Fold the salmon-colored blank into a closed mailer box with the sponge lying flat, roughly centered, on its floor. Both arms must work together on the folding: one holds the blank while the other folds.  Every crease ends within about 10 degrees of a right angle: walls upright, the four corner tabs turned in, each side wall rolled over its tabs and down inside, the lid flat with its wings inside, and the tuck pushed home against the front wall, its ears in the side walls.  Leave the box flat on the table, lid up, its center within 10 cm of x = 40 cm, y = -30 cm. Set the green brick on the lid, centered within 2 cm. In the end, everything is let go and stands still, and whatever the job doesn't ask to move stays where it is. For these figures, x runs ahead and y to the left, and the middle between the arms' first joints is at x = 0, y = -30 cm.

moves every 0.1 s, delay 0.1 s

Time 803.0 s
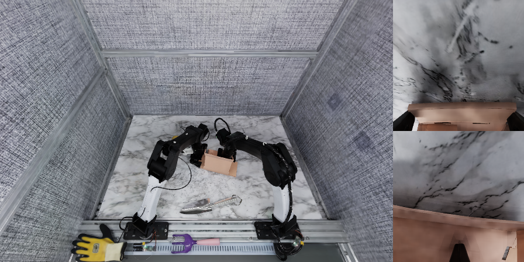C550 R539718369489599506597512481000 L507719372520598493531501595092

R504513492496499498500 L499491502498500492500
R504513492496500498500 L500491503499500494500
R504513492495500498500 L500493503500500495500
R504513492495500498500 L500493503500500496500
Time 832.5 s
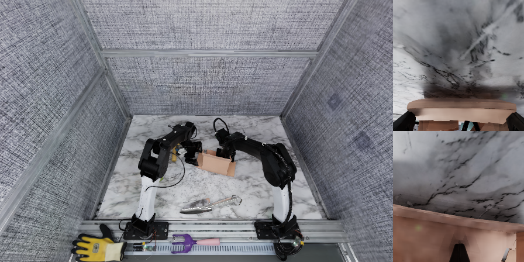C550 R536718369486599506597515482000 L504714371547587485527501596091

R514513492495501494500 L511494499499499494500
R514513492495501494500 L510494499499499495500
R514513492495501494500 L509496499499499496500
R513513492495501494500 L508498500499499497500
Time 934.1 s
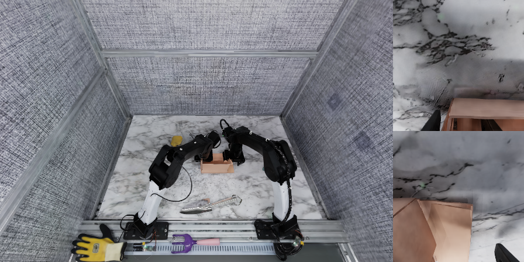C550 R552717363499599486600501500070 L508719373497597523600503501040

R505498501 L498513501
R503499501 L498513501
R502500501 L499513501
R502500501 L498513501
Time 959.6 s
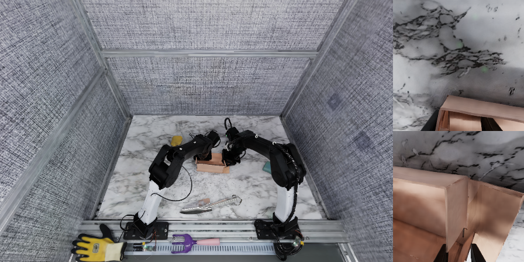C550 R538713361462592488592538491023 L506718376492596528600507503040

R491498506 L504513495494502497500
R493498506 L504513495494502497500
R494498506 L504513495494502497500
R495498506 L504513495494502497500
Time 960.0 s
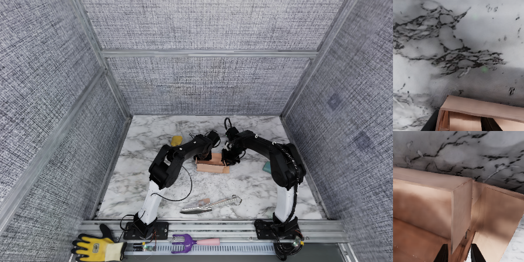C550 R537713361461591489592538491023 L506718376492596528600507503040

R495498506 L504513495494502497500
R495498506 L504513495494502497500
R496498505 L504513495494502497500
R497497504 L504513495494502497500
R498498502 L504513495494502497500
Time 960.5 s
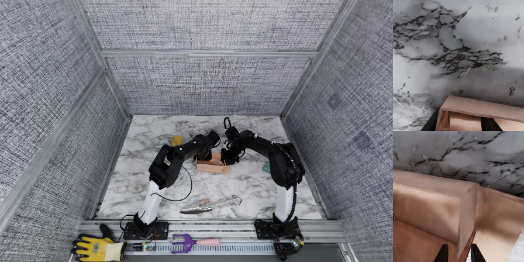C550 R536712362460591489592539492023 L506718376492596528600507503040

R499499501 L504513495494502497500
L504513495494502497500
L504513495494502497500
L504513495494502497500
L504513495494502497500
L504513495494502497500
L504513495494502497500
L504513495494502497500
L504513495494502497500
L504513495494502497500
L504513495494502497500
R498500500 L504513495494502497500
R496500500499501500500 L504513495494502497500
R496500501 L504513495494502497500
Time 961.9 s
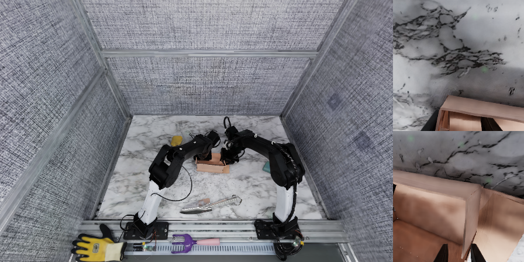C550 R535712362460591490591540492023 L506718376492596528600507503040

R497500501 L504513495494502497500
L504513495494502497500
L504513495494502497500
L504513495494502497500
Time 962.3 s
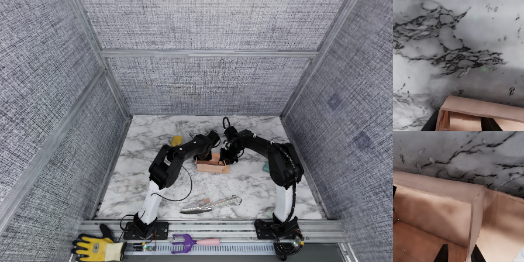C550 R535712362460591489591539491023 L506718376492596528600507503040

L504513495494502497500
L504513495494502497500
L504513495494502497500
L504513495494502497500
L504513495494502497500
L504513495494502497500
L504513495494502497500
L504513495494502497500
L504513495494502497500
R504500500 L504513495494502497500
R508500501 L504513495494502497500
R511500503 L504513495494502497500
R513500505 L504513495494502497500
R512500509 L504513495494502497500
R510500514 L504513495494502497500
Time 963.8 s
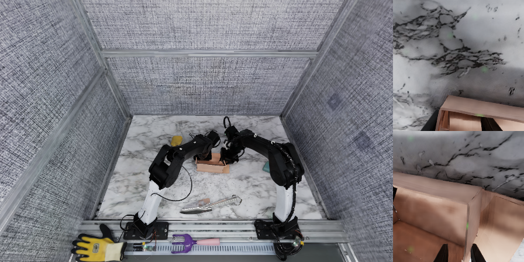C550 R536712364459591490591540491023 L506718376492596528600507503040

R503500511 L504513495494502497500
R498501506 L504513495494502497500
R495501500 L504513495494502497500
R494501500 L504513495494502497500
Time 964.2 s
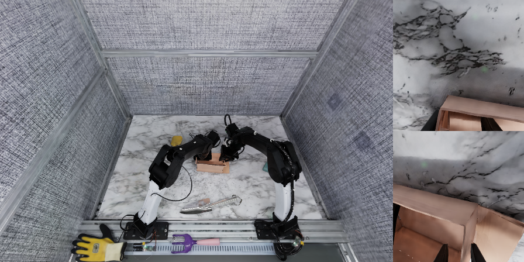C550 R536712368459591490591540491023 L506718376492596528600507503040

R496501498 L504513495494502497500
R498500498 L504513495494502497500
R501500498 L504513495494502497500
R502500498 L504513495494502497500
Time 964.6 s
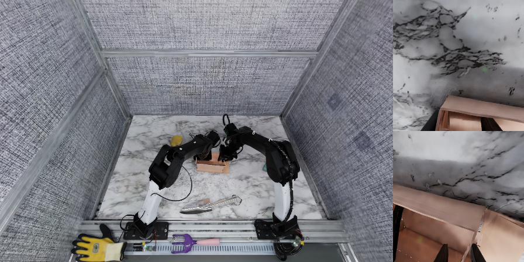C550 R534712368459591490591540491023 L506718376492596528600507503040

R502501498 L504513495494502497500
R502501498 L504513495494502497500
R502501498 L504513495494502497500
R502501499 L504513495494502497500
R502501499 L504513495494502497500
L504513495494502497500
L504513495494502497500
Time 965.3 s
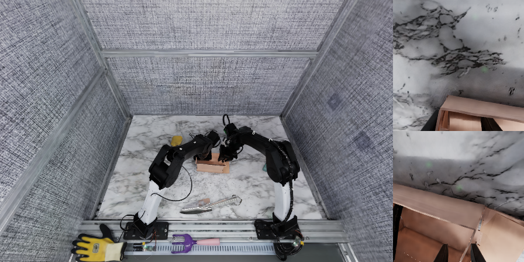C550 R535712367459591489591540491023 L506718376492596528600507503040

L504513495494502497500
L504513495494502497500
L504513495494502497500
R504500500 L504513495494502497500
R507500499 L504513495494502497500
R508494499 L504513495494502497500
R509489499 L504513495494502497500
R508481500 L504513495494502497500
R506473503 L504513495494502497500
R501469511504498502500 L504513495494502497500
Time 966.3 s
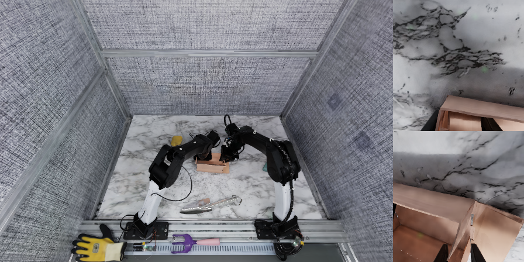C550 R537711367460591487592538489023 L506718376492596528600507503040

R499469516504498503500 L504513495494502497500
R500478512503499502500 L504513495494502497500
R501488505 L504513495494502497500
R502499498 L504513495494502497500
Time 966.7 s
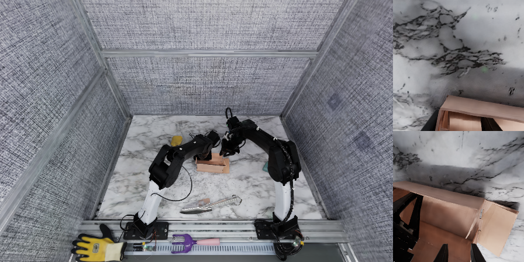C550 R536703372459591491591541491023 L506718376492596528600507503040

R501501497 L504513495494502497500
L504513495494502497500
L504513495494502497500
L504513495494502497500
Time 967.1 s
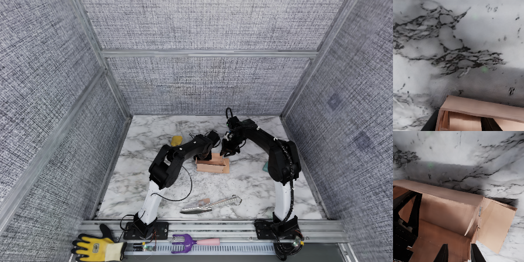C550 R537703371459591490591540491023 L506718376492596528600507503040

L504513495494502497500
L504513495494502497500
L504513495494502497500
L504513495494502497500
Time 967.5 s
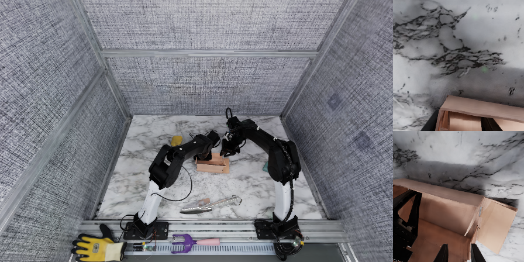C550 R537703371459590490591541491023 L506718376492596528600507503040

L504513495494502497500
L504513495494502497500
L504513495494502497500
L504513495494502497500
R497501512501500502487 L504513495494502497500
R493502523502501505487 L504513495494502497500
R491502531503501506484 L504513495494502497500
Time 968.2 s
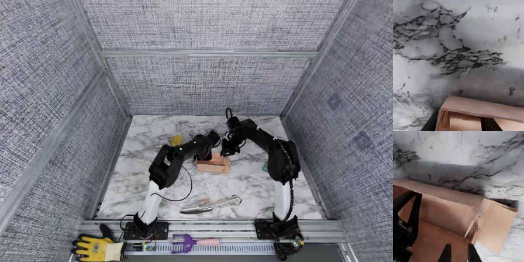C550 R536704373457590490590542491010 L506718376492596528600507503040

R490501532504501506490 L504513495494502497500
R490502526505501506500 L504513495494502497500
R490505521505501506500 L504513495494502497500
R491511514504500504500 L504513495494502497500
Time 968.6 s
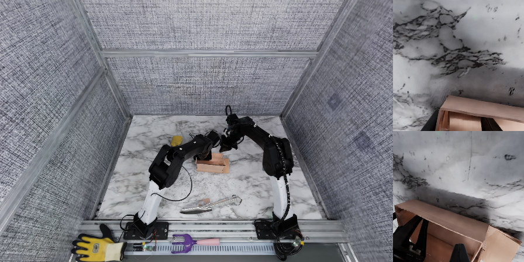C550 R534706381453588492588546490000 L506718376492596528600507503040

R492514511503500503500 L504513495494502497500
R493516508502500502500 L504513495494502497500
R494512506 L504513495494502497500
R495507500 L504513495494502497500
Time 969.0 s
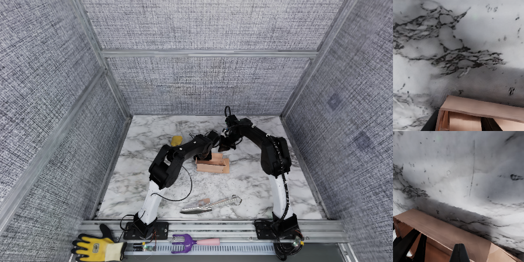C550 R533710383451587493587548491000 L506718376492596528600507503040

R496504496 L504513495494502497500
R496502494 L504513495494502497500
R497497495 L504513495494502497500
R496493496503501501500 L504513495494502497500
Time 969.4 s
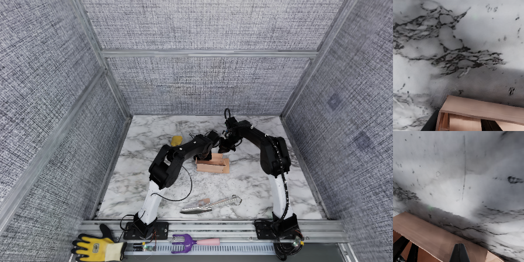C550 R533714382452587492588547490000 L506718376492596528600507503040

R496491494503501501500 L504513495494502497500
R495487494503501502500 L504513495494502497500
R494483494504501502500 L504513495494502497500
R494482494504501502500 L504513495494502497500
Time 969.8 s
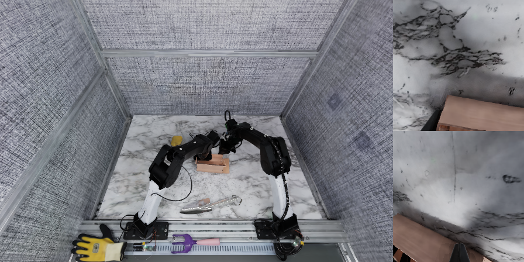C550 R534716381452587493587548490000 L506718376492596528600507503040

R494483494503500501500 L504513495494502497500
R494483494 L504513495494502497500
R494484494 L504513495494502497500
R495484494 L504513495494502497500
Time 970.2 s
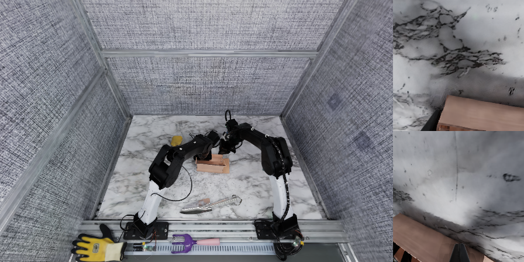C550 R534715381451587494587548490000 L506718376492596528600507503040

R495484494 L504513495494502497500
R495486494 L504513495494502497500
R497491496 L504513495494502497500
R501499498 L504513495494502497500
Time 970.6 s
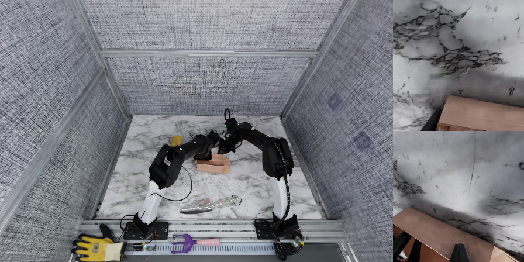C550 R532711380451587495587549492000 L506718376492596528600507503040

R502503500 L504513495494502497500
R503504500 L504513495494502497500
R502504500 L504513495494502497500
R502504500 L504513495494502497500
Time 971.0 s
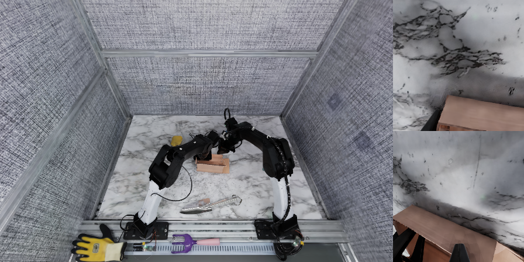C550 R532711380451587496587549492000 L506718376492596528600507503040

R502503500 L504513495494502497500
R502503500 L504513495494502497500
R502503500 L504513495494502497500
R501502499 L504513495494502497500
R501502499 L504513495494502497500
R501502499 L504513495494502497500
R501502499 L504513495494502497500
R501502499 L504513495494502497500
R500502499 L504513495494502497500
R500502499 L504513495494502497500
R500502499 L504513495494502497500
R501502499 L504513495494502497500
R500502498 L504513495494502497500
R500502497 L504513495494502497500
R500502497 L504513495494502497500
R501501497 L504513495494502497500
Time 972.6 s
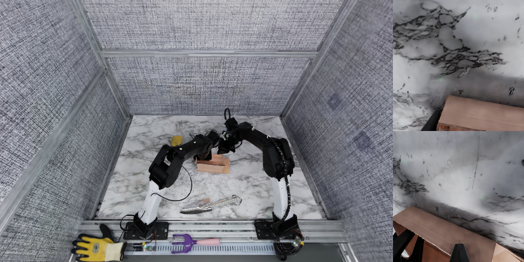C550 R532711380451587496587549492000 L506718376492596528600507503040

R500500498 L504513495494502497500
R500500498 L504513495494502497500
R500499498 L504513495494502497500
R500499498 L504513495494502497500
R500499498 L504513495494502497500
R500499498 L504513495494502497500
R500499498 L504513495494502497500
R500499498 L504513495494502497500
R500499498 L504513495494502497500
R500499498 L504513495494502497500
R500499498 L504513495494502497500
R500499498 L504513495494502497500
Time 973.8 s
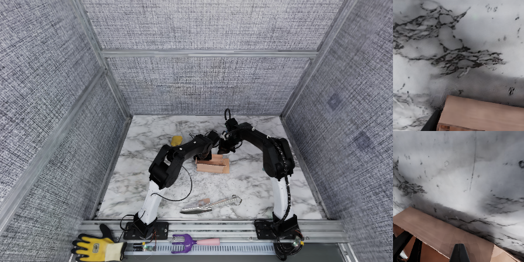C550 R532712380450587496587549492000 L506718376492596528600507503040

R500499498 L504513495494502497500
R500499498 L504513495494502497500
R502496502 L504513495494502497500
R504493506 L504513495494502497500
R509485506 L504513495494502497500
R514479507499500498500 L504513495494502497500
R515480506500500495514 L504513495494502497500
R515481506502499491505 L504513495494502498500
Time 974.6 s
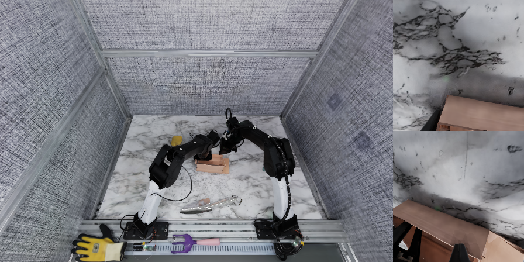C550 R535708376454588489588545488002 L506718376493596528600507503040

R513487509505499489517 L504513495494502497500
R512492509506499489512 L504513495494502497500
R511495508506499489529 L504513495494502497500
R509496508507499489519 L504513495494502497500
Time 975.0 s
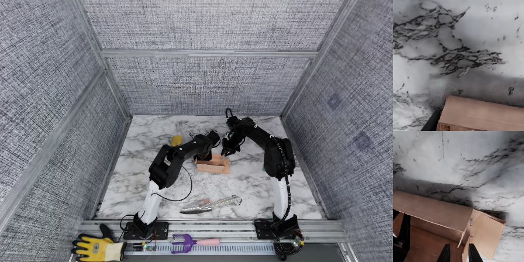C550 R540707373465592484593533487027 L506718376493596528600507503040

R507495508508499489530 L504513495494502497500
R506494509508499489520 L504513495494502498500
R507493509508500489529 L504513495494502498500
R508493508508501489519 L504513495494502497500
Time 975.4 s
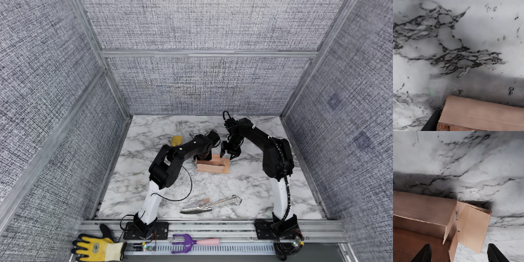C550 R542708369477595481597521490064 L506718376493596528600507503040

R508492508508501488525 L504513495494502497500
R509493506508501487516 L504513495494502497500
R506502506508501489509 L504513495494502497500
R503510507508501491500 L504513495494502497500
